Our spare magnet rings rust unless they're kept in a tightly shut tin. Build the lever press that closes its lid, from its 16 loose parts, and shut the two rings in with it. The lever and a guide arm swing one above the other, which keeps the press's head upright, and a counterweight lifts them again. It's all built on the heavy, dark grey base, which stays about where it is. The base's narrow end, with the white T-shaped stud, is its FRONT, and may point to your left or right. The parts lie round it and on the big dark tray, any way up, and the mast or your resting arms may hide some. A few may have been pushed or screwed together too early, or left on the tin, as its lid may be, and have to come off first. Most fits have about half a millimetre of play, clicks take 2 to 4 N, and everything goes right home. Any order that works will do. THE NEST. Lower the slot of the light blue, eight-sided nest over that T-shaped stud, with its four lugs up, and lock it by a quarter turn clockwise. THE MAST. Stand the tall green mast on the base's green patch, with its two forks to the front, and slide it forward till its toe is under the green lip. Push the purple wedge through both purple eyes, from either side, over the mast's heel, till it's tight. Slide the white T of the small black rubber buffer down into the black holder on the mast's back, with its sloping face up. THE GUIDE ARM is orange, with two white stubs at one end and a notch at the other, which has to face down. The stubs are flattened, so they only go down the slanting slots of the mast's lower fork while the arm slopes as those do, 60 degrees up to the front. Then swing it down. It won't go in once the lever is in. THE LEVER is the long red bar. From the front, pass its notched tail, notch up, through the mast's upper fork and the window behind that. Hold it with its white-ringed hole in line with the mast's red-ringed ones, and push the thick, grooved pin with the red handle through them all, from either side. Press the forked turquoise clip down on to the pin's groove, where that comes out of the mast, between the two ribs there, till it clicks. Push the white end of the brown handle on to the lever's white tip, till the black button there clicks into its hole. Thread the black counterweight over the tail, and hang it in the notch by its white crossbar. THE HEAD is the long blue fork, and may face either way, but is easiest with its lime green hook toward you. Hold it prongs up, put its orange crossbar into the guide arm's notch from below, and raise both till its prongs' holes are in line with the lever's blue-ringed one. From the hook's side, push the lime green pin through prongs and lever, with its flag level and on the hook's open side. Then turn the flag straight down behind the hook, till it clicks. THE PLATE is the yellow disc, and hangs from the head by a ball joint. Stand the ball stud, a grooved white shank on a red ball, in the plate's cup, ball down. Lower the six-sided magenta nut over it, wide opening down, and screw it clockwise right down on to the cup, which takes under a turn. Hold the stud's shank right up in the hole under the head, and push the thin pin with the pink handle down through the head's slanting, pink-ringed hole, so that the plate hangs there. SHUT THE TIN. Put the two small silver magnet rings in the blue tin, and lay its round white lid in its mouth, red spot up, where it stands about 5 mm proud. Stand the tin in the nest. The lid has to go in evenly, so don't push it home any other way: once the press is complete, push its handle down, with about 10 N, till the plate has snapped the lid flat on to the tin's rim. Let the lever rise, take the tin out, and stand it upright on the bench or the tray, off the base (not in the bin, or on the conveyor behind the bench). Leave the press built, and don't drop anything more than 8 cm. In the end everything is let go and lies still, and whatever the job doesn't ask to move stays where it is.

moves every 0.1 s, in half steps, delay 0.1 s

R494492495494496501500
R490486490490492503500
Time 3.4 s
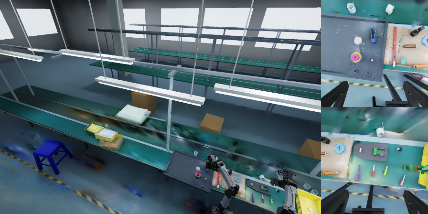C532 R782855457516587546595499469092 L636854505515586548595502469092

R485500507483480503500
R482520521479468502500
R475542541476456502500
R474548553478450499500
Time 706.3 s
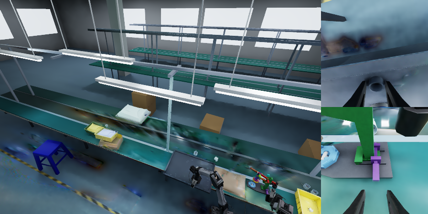C532 R793923463533557575592499460037 L601931506501600503419499559033

hold
hold
hold
L501500498498502499467
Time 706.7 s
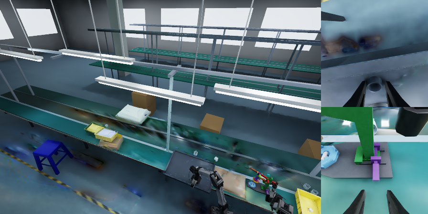C532 R793923463533557575592499460037 L601931506501600503419499559033

L501500498498500499467
L501498498498500499481
L501500498498500499481
L501500498498500499481
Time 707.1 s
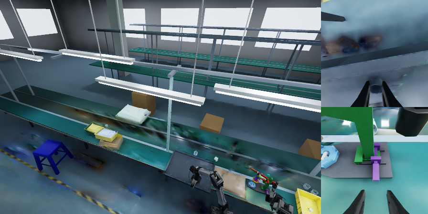C532 R793923463533557575592499460037 L601931506501600503420499559019

hold
hold
hold
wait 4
L499496502
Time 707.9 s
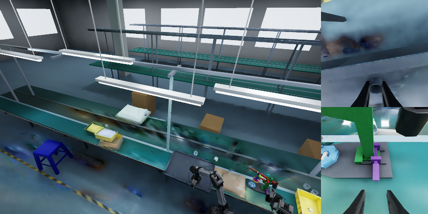C532 R793923463533557575592499460037 L601931505501600502420500559019

L498496503
L498496503
hold
hold
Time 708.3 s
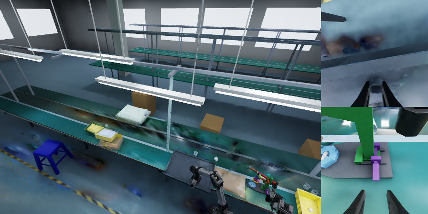C532 R793923463533557575592499460037 L601930506501600502420499559019

hold
L506492502
L512486504498502499490
L515472506
L517462510496502499490
L520440517499506502490
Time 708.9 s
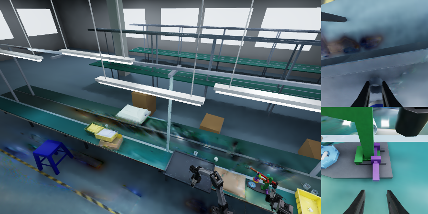C532 R793923463533557575592499460037 L601929506502600502420500559019

L527420525499510504490
L529406534502520507490
L526394542504530508490
L529406551507538508490
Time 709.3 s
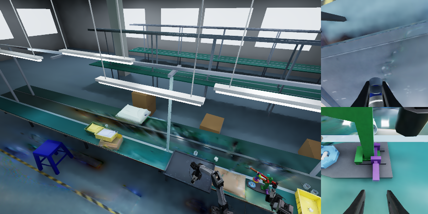C532 R793923463533557575592499460037 L603918512501600503423499564019

L534428555507542508490
L534464538502536504490
L538500533497530500490
L534520528496526499490
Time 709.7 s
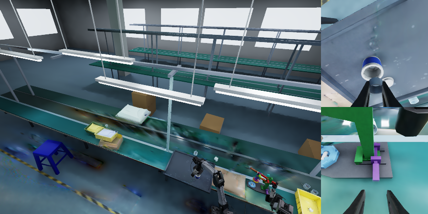C532 R793923463533557575592499460037 L606906521498600510436491576019

L532524534496524499490
L524514528499518502490
L521512523502514501490
L518512516502510501490
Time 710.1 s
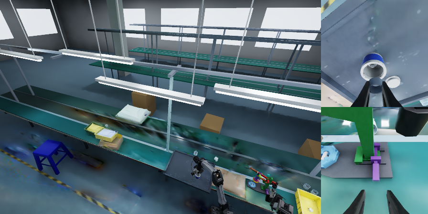C532 R793923463533557575592499460037 L609910524500600507443494582019

L517516515502508501490
L518522516502508501490
L515520516502508501490
L515524513502506501490
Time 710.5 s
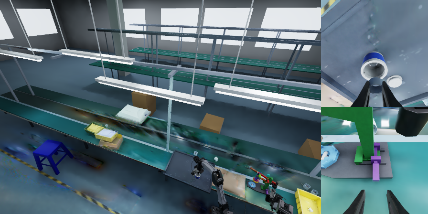C532 R793923463533557575592499460037 L610910525500600506445495584019

L513528512
L513532512
L512528511
L510522513
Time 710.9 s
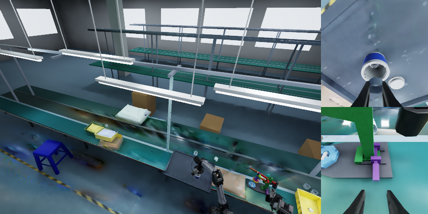C532 R793923463533557575592499460037 L611913525500600505446496584019

L510516513
L510516513
L510516510
L507510510
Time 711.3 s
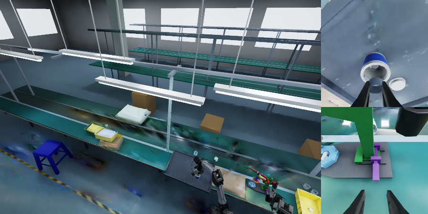C532 R793923463533557575592499460037 L612914525500600505447495584019

L504504508
L499500504
hold
hold
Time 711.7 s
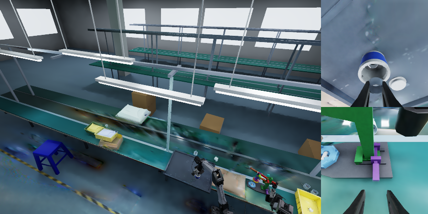C532 R793923463533557575592499460037 L612915526500600507448494585019

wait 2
L500504497497500498490
L498508496
L498514496495500496490
L496518495494500495490
L496520495494500495490
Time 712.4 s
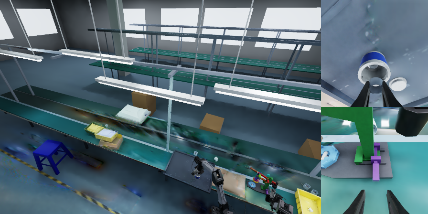C532 R793923463533557575592499460037 L612916526500600506448495585019

L497518498494500495490
L497516500
L495518504
L496516505
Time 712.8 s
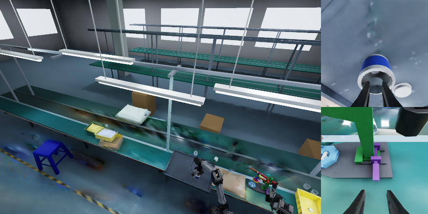C532 R793923463533557575592499460037 L613920526502600503448498585019

L495516506
L495514506
L496518502
L498524499
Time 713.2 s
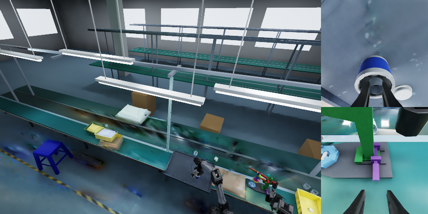C532 R793923463533557575592499460037 L612921526501600504448498585019

L501526496
L500518497500500497514
L497512500500500497506
L496508502
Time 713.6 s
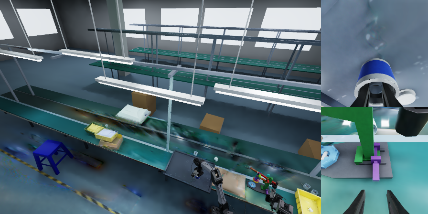C532 R793923463533557575592499460037 L613924526502600503448498585023

L498508499
L498508499
L498508499
L500506500
L502506501
L503506500
L504506501
L504506501
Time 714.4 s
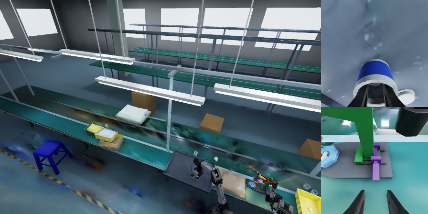C532 R793923463533557575592499460037 L612924526501600504448498585025

L502506501
L502506501
L502506501
L502504501
